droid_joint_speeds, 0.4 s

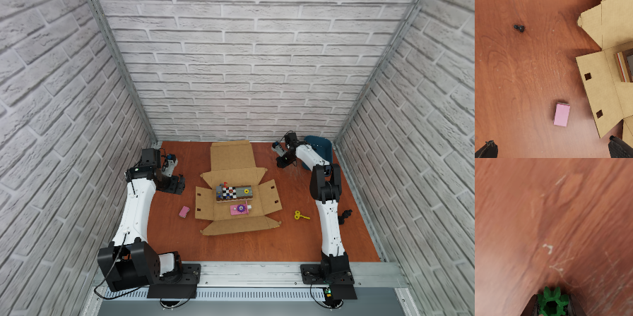R joints 9 144 123 -49 -9 -25, 553 -194 14, 29 20 -94, 56 -83 0, 25. L joints 10 74 70 -62 8 18, 294 327 203, 41 -7 -91, -17 -99 0, 85. Camera -124 64 901, 63 -1 -78, 0 -100 1

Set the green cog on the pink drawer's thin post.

[0.01, -0.03, 0.12, -0.14, 0.00, 0.01, 0.77, 0.00, 0.00, 0.00, 0.00, 0.00, 0.00, 0.10]
